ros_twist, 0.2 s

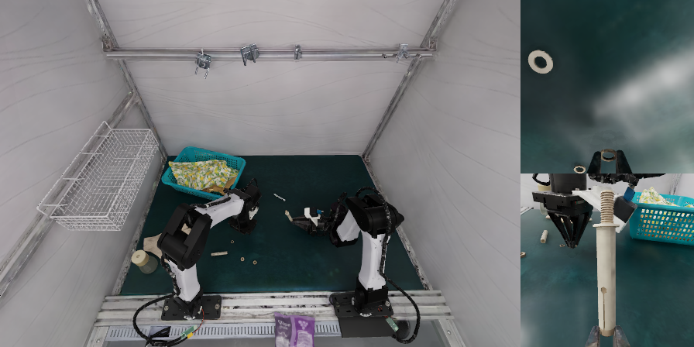R 305 -89 58, 16 98 -10, 99 -15 6, 10. L 270 125 37, 0 -1 -100, -50 -87 1, 11. Camera -126 68 882, 65 -2 -76, -2 -100 1

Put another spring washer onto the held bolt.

right_twist: {linear: {x: 0.000, y: 0.000, z: 0.000}, angular: {x: 0.00, y: 0.00, z: 0.00}}
right_gripper: {position: 0.000}
left_twist: {linear: {x: 0.040, y: -0.120, z: 0.187}, angular: {x: -0.33, y: -0.05, z: -0.05}}
left_gripper: {position: 0.000}
